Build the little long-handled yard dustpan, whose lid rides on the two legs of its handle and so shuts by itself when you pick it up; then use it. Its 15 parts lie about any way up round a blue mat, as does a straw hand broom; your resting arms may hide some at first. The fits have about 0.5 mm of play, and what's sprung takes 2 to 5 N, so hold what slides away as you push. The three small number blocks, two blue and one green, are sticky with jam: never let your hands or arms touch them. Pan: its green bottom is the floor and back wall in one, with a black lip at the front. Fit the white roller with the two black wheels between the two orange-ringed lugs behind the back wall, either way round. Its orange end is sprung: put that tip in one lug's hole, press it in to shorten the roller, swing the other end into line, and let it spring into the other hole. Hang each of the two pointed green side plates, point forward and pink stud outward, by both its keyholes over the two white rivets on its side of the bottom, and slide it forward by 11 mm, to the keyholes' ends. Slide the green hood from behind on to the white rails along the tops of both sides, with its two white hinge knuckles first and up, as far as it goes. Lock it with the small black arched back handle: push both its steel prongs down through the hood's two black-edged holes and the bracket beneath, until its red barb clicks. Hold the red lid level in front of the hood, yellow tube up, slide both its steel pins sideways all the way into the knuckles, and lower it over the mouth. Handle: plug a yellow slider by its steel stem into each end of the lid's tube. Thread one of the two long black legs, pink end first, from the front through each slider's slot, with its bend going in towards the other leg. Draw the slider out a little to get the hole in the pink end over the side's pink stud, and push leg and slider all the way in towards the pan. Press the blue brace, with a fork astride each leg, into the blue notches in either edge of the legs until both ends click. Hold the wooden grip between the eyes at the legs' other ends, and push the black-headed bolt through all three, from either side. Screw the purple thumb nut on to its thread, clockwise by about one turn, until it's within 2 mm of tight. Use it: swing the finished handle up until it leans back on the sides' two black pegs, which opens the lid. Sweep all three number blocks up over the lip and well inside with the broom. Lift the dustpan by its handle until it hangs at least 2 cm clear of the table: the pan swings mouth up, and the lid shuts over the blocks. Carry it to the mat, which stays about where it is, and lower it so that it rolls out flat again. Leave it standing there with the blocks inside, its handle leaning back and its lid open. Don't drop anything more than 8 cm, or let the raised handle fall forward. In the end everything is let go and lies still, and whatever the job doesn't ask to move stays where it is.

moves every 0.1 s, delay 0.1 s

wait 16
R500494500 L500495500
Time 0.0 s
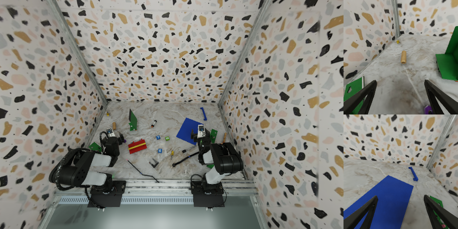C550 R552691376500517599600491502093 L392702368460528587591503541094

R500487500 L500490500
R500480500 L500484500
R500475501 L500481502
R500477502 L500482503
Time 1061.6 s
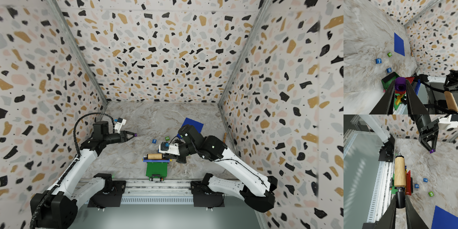C550 R498649301428569500497498600018 L454668347583533544549419468022

R492498518507505501490 L515461470535521494490
R492498518506505501490 L514462468535520494490
R493498518506505501490 L513465467535520495490
R493498518506506501490 L512467465535520495490
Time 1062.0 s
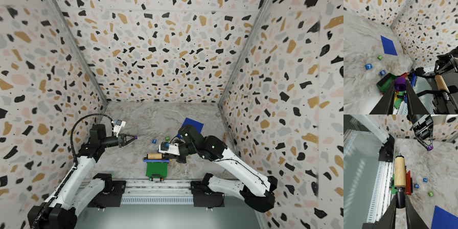C550 R497649301428569500497497600018 L458662340590520538539424447022

R492498518506505501490 L510469464535520496490
R492498517506505501490 L509472462535520496490
R492498518506505501490 L508475463534519496490
R492498517506505501490 L506478465532517496490
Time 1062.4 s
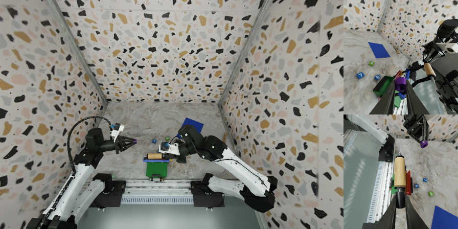C550 R497649301428569500497497600018 L461655330597507525524440424022

R492498518506505501490 L505480469529515497490
R492498518506505501490 L504482473527513498490
R492498518506505501490 L503484477524511498490
R492498518506505501490 L502487479522510498490
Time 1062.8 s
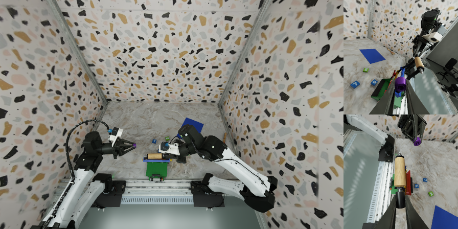C550 R497649301428569500497497600018 L462652323599501515514452414022

R492498517506505501490 L502488481520509498490
R493498516506504501490 L502488484518507499490
R494499514505504501490 L501488485517507499490
R494499514505504501490 L501489484517507499490
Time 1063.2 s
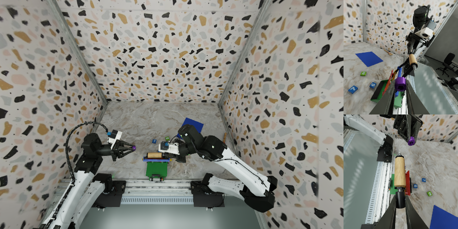C550 R497649302427569502499496600018 L463651319600498509507460409022

R494499513505503500490 L501489484517507499490
R494499513504503500490 L501490486516505499490
R494499513504504500490 L501492489514504499490
R494499512504503500490 L501492492512503499490
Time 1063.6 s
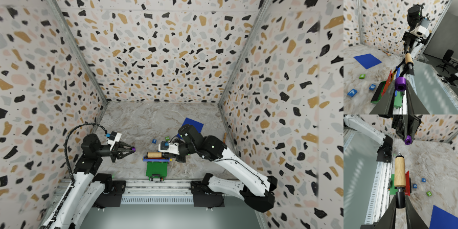C550 R497649302427569502499496600018 L463650316600497505504465406022

R494499512504503500490 L501492493511503499490
R495499513504504500490 L501491493511503499490
R495499513504504500490 L501491493510503499490
R494499513504504500490 L501491493510503500490
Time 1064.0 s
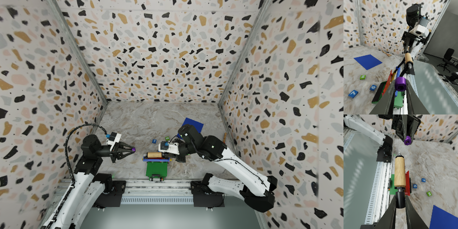C550 R497649302427569502499496600018 L463650316600497505503467406022

R495499513504504500490 L501491493509503500490
R495499513504504500490 L501491493509503500490
R495499513504504500490 L501489493510503499490
R495499513504503500490 L501488493510502499490
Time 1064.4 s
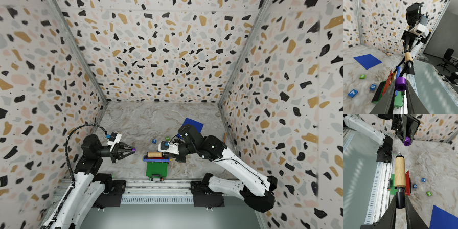C550 R497649302427569502499496600018 L463651316600497505503467406022

R495499513504504500490 L501488493510502499490
R495499511504503500490 L500489493510502499490
R496499509503503500490 L500491494509502499490
R497499509503503500490 L500491494509502500490
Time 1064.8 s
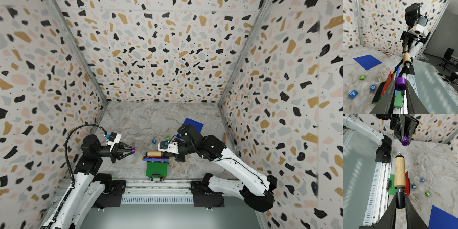C550 R496649303427568504500494600018 L463650316600496504503468405022

R497499508503502500490 L500492494509502500490
R497500508503502500490 L500491494509502500490
R497500508502502500490 L500489495510502499490
R497500508502502500490 L500488495510502499490
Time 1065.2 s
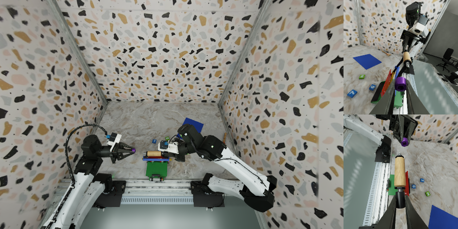C550 R496649303427568504500494600018 L463651316600497504503467406022

R497499507503502500490 L500488495510502499490
R496500507502502500490 L501490495509502499490
R497499507502502500490 L501490495509502500490
R497500508502502500490 L500491495509502500490
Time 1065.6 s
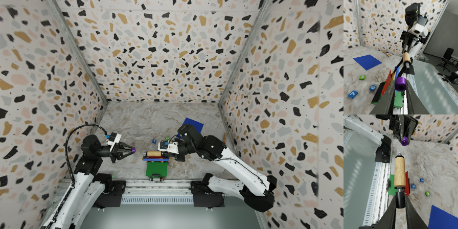C550 R496649303427568504500494600018 L463650316600496504503468405022

R497500507502502500490 L500491495509502500490
R497500507502502500490 L500490495509502499490
R497500507 L500489495510502499490
R497500507502502500490 L500488495510502499490
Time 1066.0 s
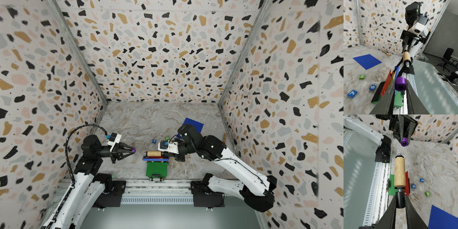C550 R496649303427568504500494600018 L463650316600497504503467406022

R497500507 L500490495509502500490
R497500507 L500491495509502500490
R497500506 L500491495508502500490
R497500506 L501488495509502499490
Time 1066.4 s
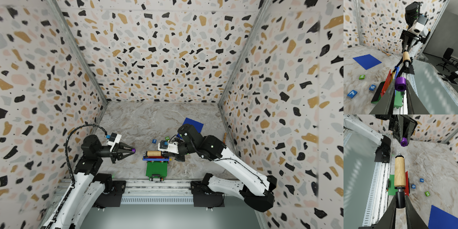C550 R496649304427568505500494600018 L463651316600497504503467406022

R497500506 L501488495510502499490
R497500506 L500488496510502499490
R497500505 L500489495509502499490
R497500505 L500490495509502499490
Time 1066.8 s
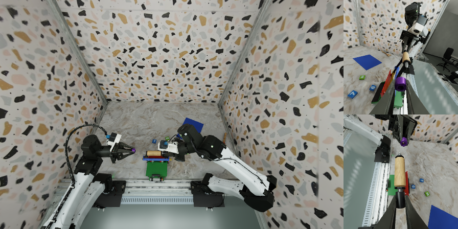C550 R496649304427568505501493600018 L463650316600497504503468405022

R498500504 L500490495509502500490
R499500504 L500491495509502500490
R499500504 L500491495508502500490
R499500503 L500489496509502499490
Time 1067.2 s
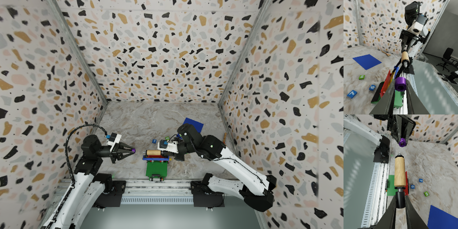C550 R495649305427568506501493600018 L463651315600497504502467406022

R500500502 L500488496510502499490
L501488496510502499490
L501490495509502499490
L500490496508501500490
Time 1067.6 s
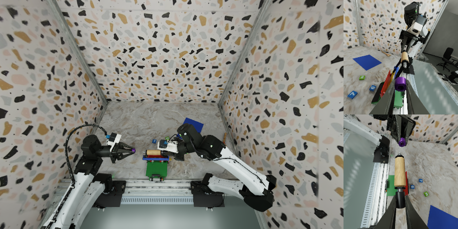C550 R495649305427568506501493600018 L463650316600496504502468405022

L500491496508501500490
L500491495508501500490
L500490496509501499490
L500489496510501499490
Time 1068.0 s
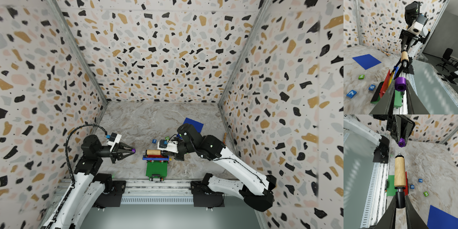C550 R495649305427568506502492600018 L463651315600497504502467406022

L500489496510502499490
L500490496510501500490
L500491495509501500490
L500491495509501500490
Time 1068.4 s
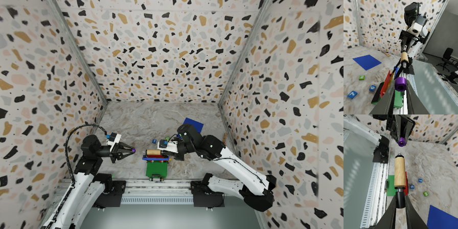C550 R495649305427568507502492600018 L463650316600496504502468405022

L500490496509501500490
L500489496510501499490
L500488496510501499490
L500488496510501499490
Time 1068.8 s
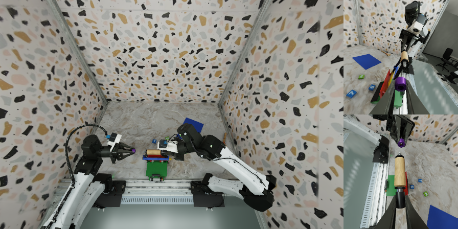C550 R495649305427568507502492600018 L463650315600497504502467406022

L500490496510501500490
L500491496509501500490
L500491496509501500490
L500489496510501499490
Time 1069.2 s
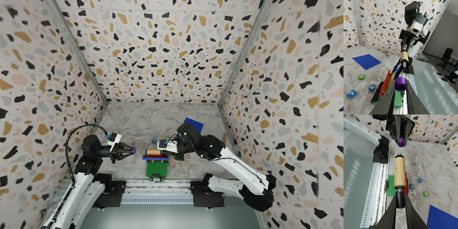C550 R495649305427568507502492600018 L463650315600497504502467406022

L500489496510501499490
L500489496510501499490
L500491496509501500490
L500492495509501500490
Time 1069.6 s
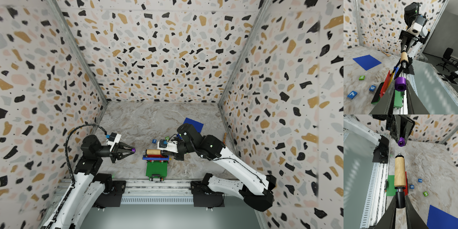C550 R495649305427568507502492600018 L463650316600496504502468405023

L500491495509501500490
L500490496509501500490
L500489496510501500490
L500489496510501499490
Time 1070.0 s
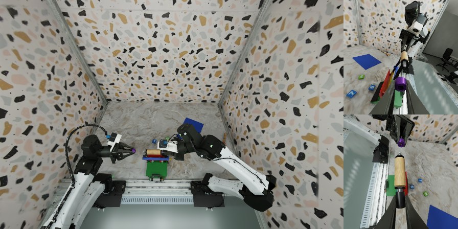C550 R495649305427568507502492600018 L463651315600497504502466406023

L500488496510501499490
L500488496510501499490
L500490496510501500490
L500490496509501500490
